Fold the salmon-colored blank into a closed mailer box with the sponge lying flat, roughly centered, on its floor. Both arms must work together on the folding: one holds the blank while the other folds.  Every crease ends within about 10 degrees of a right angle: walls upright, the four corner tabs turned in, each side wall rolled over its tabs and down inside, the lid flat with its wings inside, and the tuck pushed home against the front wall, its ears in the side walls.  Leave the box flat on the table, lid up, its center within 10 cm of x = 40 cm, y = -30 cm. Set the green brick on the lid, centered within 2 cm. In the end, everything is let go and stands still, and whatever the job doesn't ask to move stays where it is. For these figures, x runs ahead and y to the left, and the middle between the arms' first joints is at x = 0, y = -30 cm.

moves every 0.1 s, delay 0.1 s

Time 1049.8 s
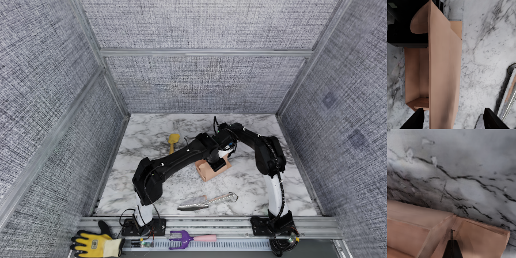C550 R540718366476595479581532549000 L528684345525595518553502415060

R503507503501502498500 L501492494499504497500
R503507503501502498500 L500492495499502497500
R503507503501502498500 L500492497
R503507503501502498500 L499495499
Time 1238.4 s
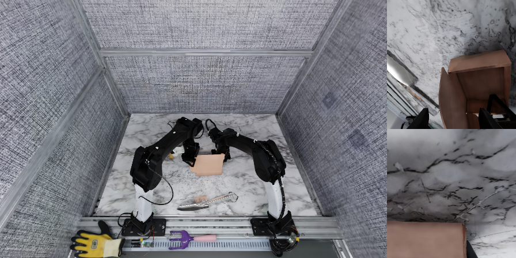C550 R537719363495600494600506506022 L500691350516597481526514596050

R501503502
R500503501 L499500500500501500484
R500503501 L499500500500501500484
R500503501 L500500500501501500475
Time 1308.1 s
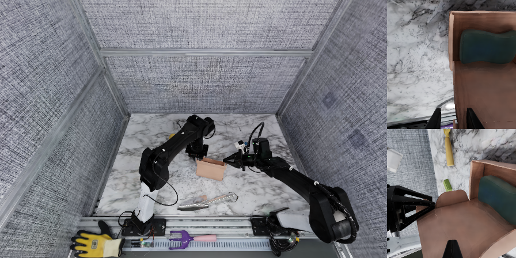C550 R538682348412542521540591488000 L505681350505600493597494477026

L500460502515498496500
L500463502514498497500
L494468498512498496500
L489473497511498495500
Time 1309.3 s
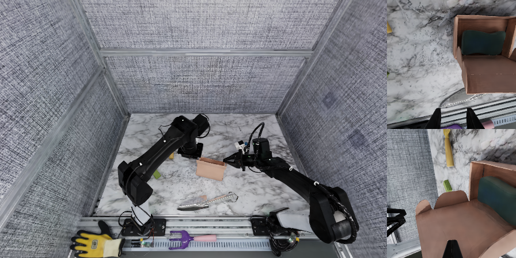C550 R538682348412542522540591488000 L498669344511599509597492477026

L499490507506499496500
L501492508505500497500
L500493508505500497500
L500493508505500497500
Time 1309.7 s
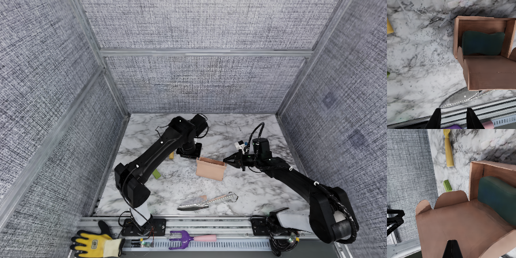C550 R538682348412542522540591488000 L498668344511599510597491477026

L500493508505500497500
L500493506505500498500
L500494504503500498500
L500497502
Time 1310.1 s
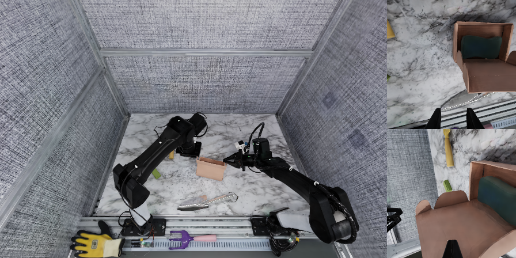C550 R538682348412542522540591488000 L498667346514598514597490477026

hold
hold
hold
hold
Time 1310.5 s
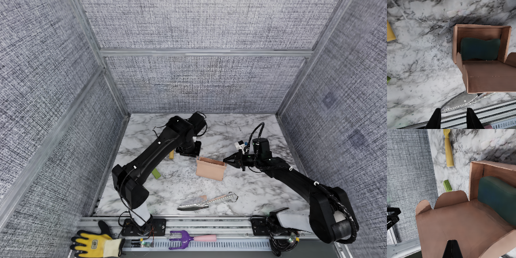C550 R538682348412542522540591488000 L498667346514598514597489477026

R501503508
R503506517
R504512525
R505514532
R504514535504499500500
R504516535505499501500
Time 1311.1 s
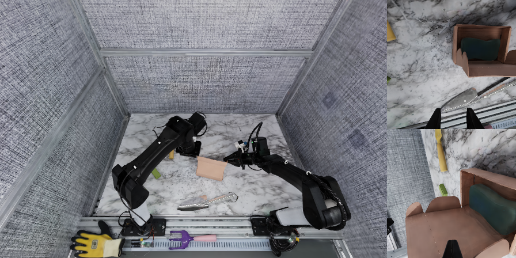C550 R540689355413544521541590484000 L498667346514598514597489477026

R503520533505498501500
R503523530504498501500
R501514523505498502500
R500513518505498500500
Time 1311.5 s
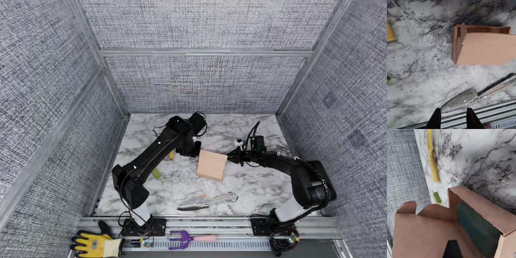C550 R542698362413544521542589483000 L498667346514598514597489477026

R499511516505498499500
R500514515503498498500
R500512513
R501511511502499497500
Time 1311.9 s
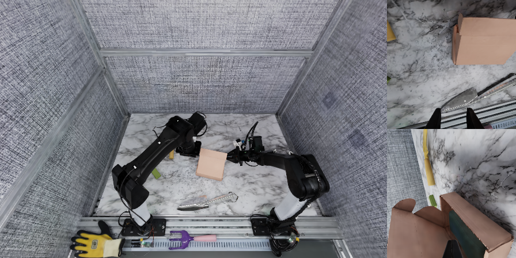C550 R542702364413545520543589485000 L498667346514598514597489477026

R501511510502500497500
R501511510501500496500
R501513510500501495500
R501513510500501495500
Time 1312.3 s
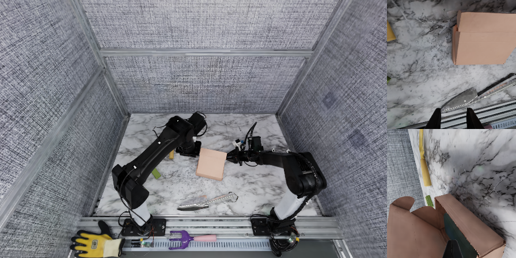C550 R542704365414546520544589487000 L498667346514598514597489477026

R502514509499501494500
R502515508499501494500
R502512507499501495500
R502510506499501496500
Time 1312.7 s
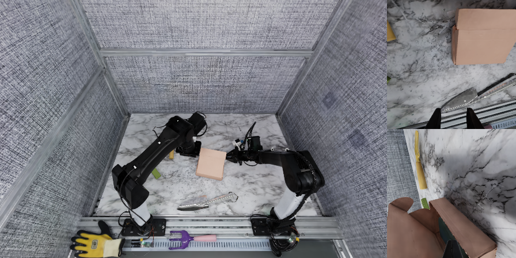C550 R542707367415549521547587487000 L498667346514598514597489477026

R501508505498501497500
R501507505
R501507505
R501507505
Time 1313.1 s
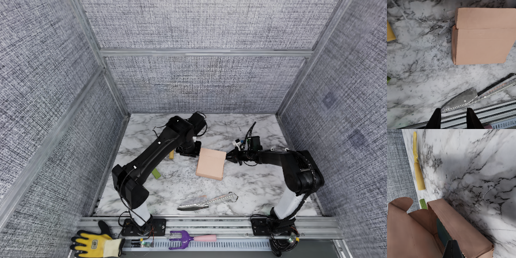C550 R543707367416550521548587487000 L498667346514598514597489477026

R501506503
R501504501
hold
hold
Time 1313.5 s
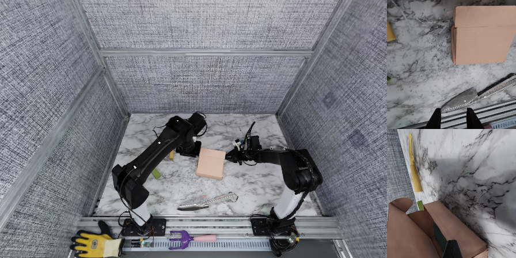C550 R543709368417551521549586485000 L498667346514598514597489477026

hold
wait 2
R499506502500496498500
R499514504499493495500
R499518503499493493500
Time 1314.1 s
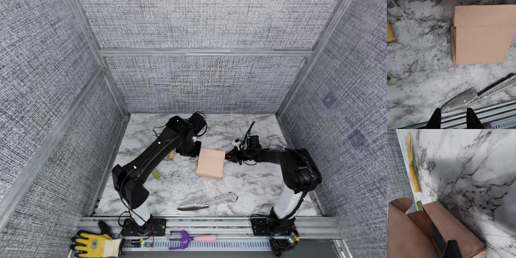C550 R543710369417553519551585487000 L498667346514598514597489477026

R501520498498496492500
R506515493498497494500
R510511492499498497500
R513506494
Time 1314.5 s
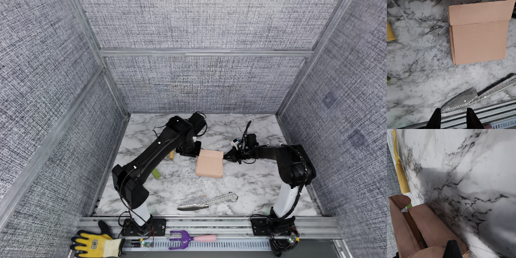C550 R543715369420558515557581488000 L498667346514598514597489477026

R513502494
R513501494
R510500492
R509499491
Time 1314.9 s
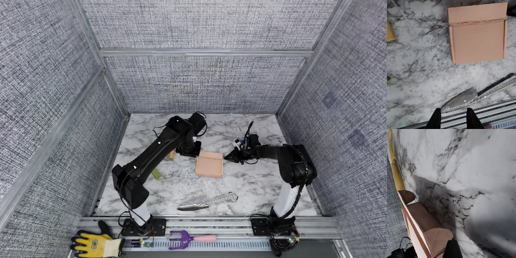C550 R547715369421559516558581489000 L498667346514598514597489477026

R508498491
R508497492
R505496492498499502500
R502495492498499503500
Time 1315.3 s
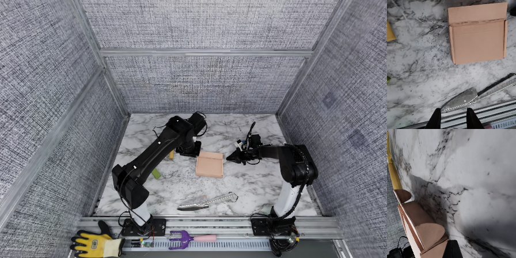C550 R550716369422560516559580488000 L498667346514598514597489477026

R499495493498499503500
R499494494499499503500
R499494494499499503500
R499494495499499503500
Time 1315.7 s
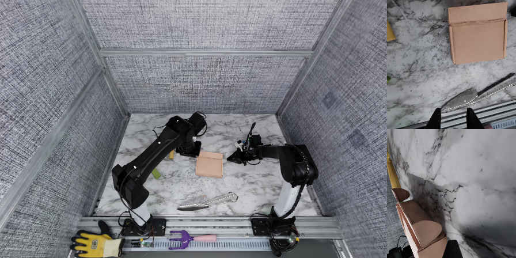C550 R551716368422560515559580488000 L498667346514598514597489477026

R499494496
R499495496
R499496498
R499496498
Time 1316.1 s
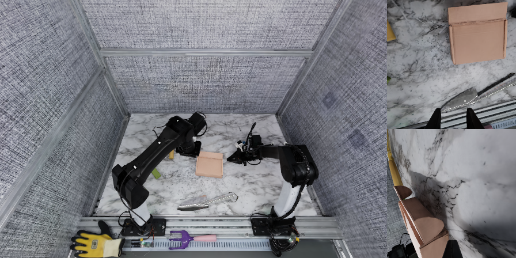C550 R550715367420559514557581488000 L498667346514598514597489477026

R500498498
hold
R500502499
hold
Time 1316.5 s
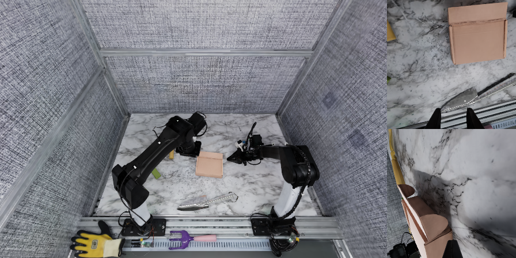C550 R550715367420558514557581488000 L498667346514598514597489477026

hold
hold
R502494502500498499500 L509511496502499501516
R504487504500496499500 L518522492504498502516
R505480507500494498500 L524530490506497502509
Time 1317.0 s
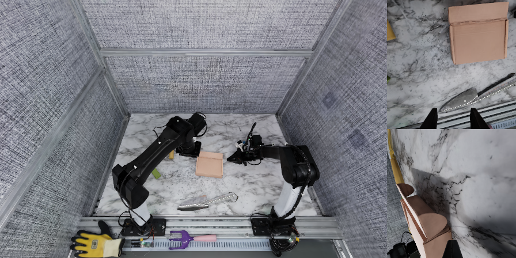C550 R551714366420559512558581487000 L498671345511599513597491478041

R504478511502493498500 L530528490509496501516
R502481508501491498500 L531523494512494499516
R501488504498490498500 L530520497513493498509
R497494505497489497500 L529523498513493498516
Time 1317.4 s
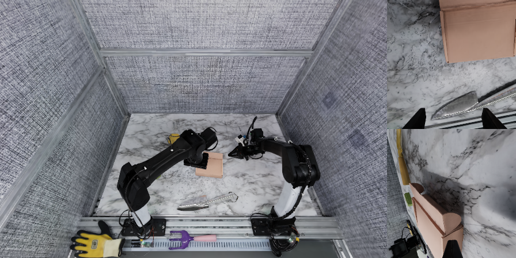C550 R551705371420560510560580496000 L506682339506599516598497478057

R494501506496489497500 L529526500513493498516
R492504505495489497500 L527527501512493499509
R489505509495487496500 L526532504511493499506
R484504512496485495500 L524538506511493500505
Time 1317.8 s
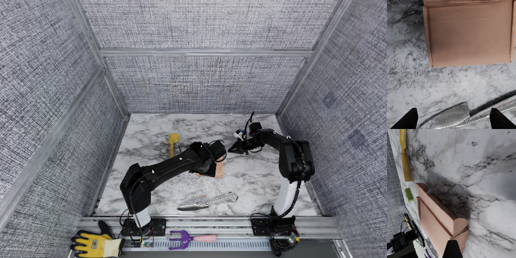C550 R550703376421561502561579501000 L513691336505597524598499482075

R485505510496486495500 L519534507509494500500
R486507508496485494500 L518534508508496500500
R488508506495485493500 L517531510507497498500
R489509507495486492500 L515531509506498499500
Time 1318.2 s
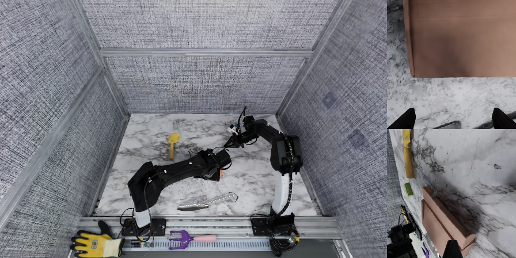C550 R545701384422563492562578512000 L517702337503596529599501486078

R494511498494490493500 L513529507505499499500
R499512491494493494500 L512524506504500499500
R502513489493496495500 L509520504504500499500
R502513493495498496500 L507514503504500499500
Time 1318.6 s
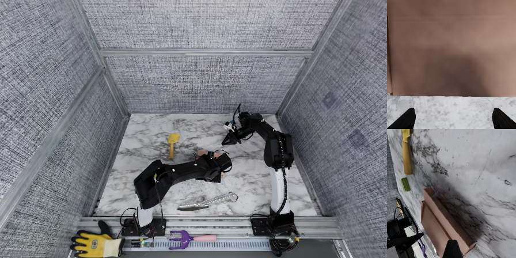C550 R543701384425564485563577515000 L519710339503595530599501487078

R501512496496498496500 L505513502504500500500
R501512497497498496500 L504512502503500500500
R501511498497499497500 L504513502
R500507498 L503514501
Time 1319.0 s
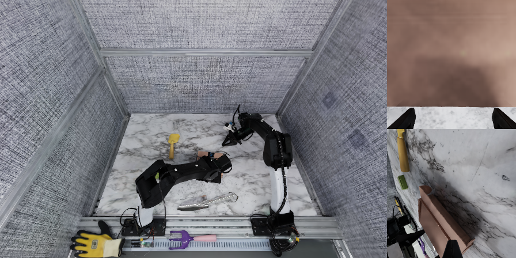C550 R543703384427566483564575514000 L520713339504595531599500487078

R500503499 L502514501
L502514501
L502511501
L502508501
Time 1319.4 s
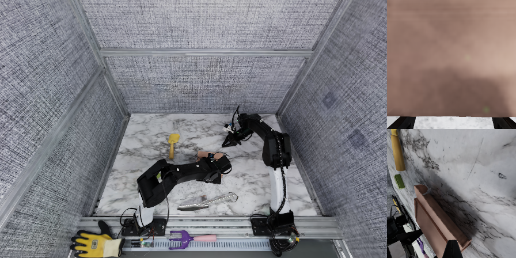C550 R543704383427566482565575514000 L520715339504595530599500487078

L501505501
L501505500
L500505500
L500504500
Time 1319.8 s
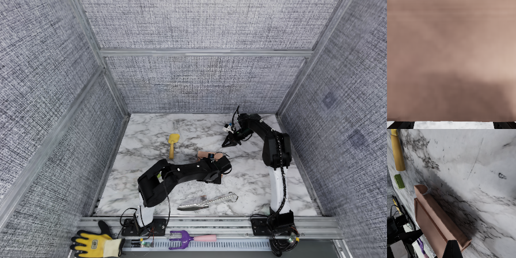C550 R543704383427566482565575514000 L520716340504595531599500487078

L500503500
hold
hold
hold
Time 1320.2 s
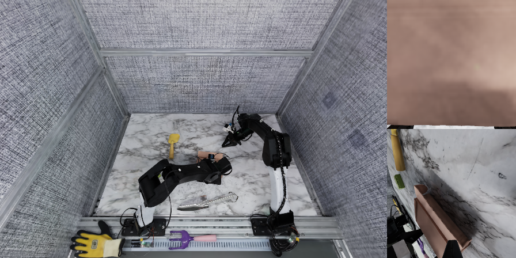C550 R543704383427566482565575514000 L520717340504595532599501486078

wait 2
L500500501
L501501503
L501501505
L501500507
L502498513
L504496517
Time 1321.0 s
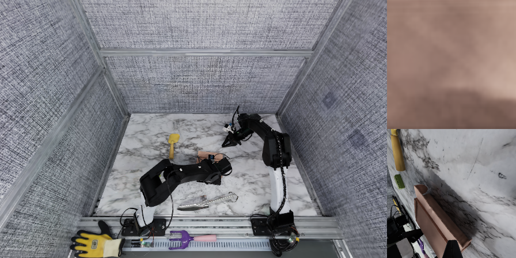C550 R543704383427566482565575514000 L520718340502595532599502487078

L505494522
L505493524
L505493523
L505493520
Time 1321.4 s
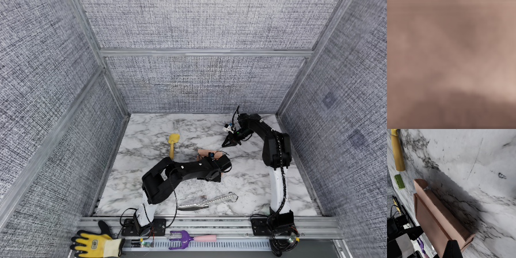C550 R543704383427566482565575514000 L521719345502595532599502488078

L504494517
L504494512
L503494511
L503494512
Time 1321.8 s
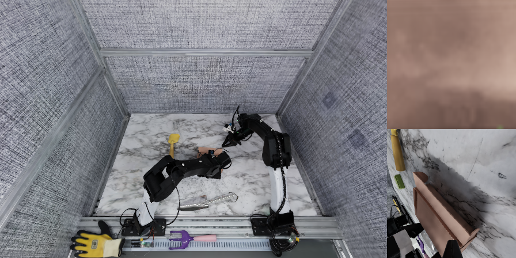C550 R543704383427566482565575514000 L521719348502594533599502487078

L503494514
L503494514
L503495510
L503495507
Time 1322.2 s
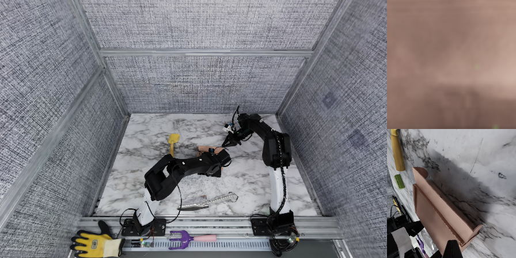C550 R543704383427566482565575513000 L521719351502594534599502488078

L502495505
L502494504
L502494504
L502494504
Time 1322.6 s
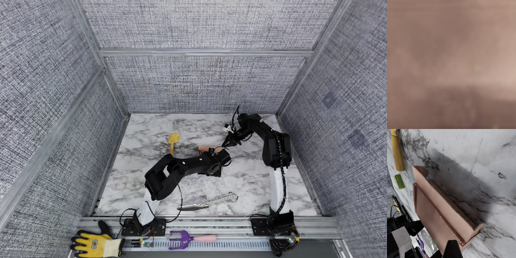C550 R543704383427566482565575513000 L521718351502594533599502487078

L502495504
L501497502
hold
hold
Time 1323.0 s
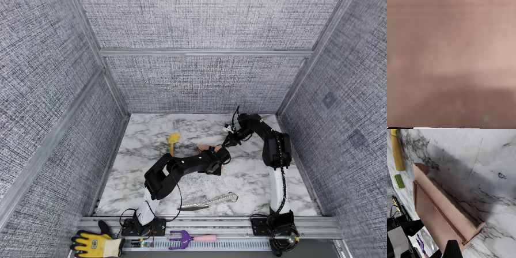C550 R543704383427566482565575513000 L522717352504595532599501486078

hold
hold
hold
R492503502
R485506504
